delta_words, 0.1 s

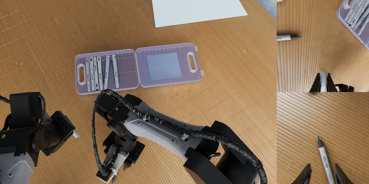R -57 763 101, -22 87 -44, -87 2 48, 42. L -193 693 183, 21 90 37, 69 -41 60, 12. Camera 798, 0 92 39, 100 0 0

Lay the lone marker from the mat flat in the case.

R left 6 down 10 near 2 cw 1 open 1 L right 0 close 12
